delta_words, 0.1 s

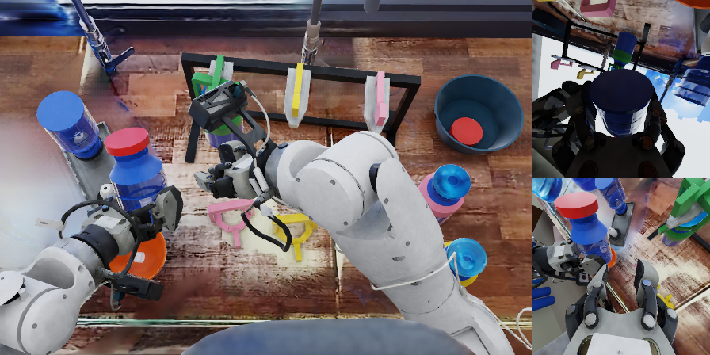R -77 657 283, -68 66 33, 66 35 67, 45. L -173 708 266, 42 48 77, -90 33 29, 85. Camera 893, 0 92 38, 100 0 0

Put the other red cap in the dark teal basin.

R left 21 up 26 away 10 tipnear 2 ccw 4 tipleft 1 open 41 L close 10
